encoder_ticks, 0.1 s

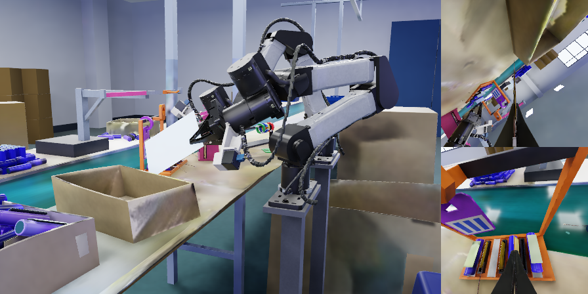R joints 42 112 49 33 22 22, 402 59 60, 85 27 -46, 22 -96 -15, 2. L joints 50 23 16 -29 35 -113, 203 309 129, 87 13 -48, 23 75 62, 1. Camera -165 1025 258, 39 -90 -18, -92 -39 0
2528,3324,2611,2422,2296,2293,2,2612,2311,2230,1721,2451,768,1

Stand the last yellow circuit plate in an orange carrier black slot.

2523,3343,2606,2435,2295,2295,0,2612,2311,2230,1721,2451,768,0
